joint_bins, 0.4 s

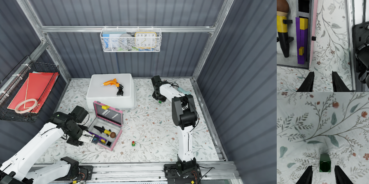R joints 14 123 95 -45 17 41, 476 -236 58, 36 -21 -91, -51 -86 0, 37. L joints -22 61 53 -81 -1 84, 136 249 130, 2 -2 -100, -96 28 -2, 30. Camera -133 -60 867, 64 0 -77, -2 -100 -1

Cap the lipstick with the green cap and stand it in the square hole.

128 131 126 133 128 127 105 128 128 128 128 128 128 87
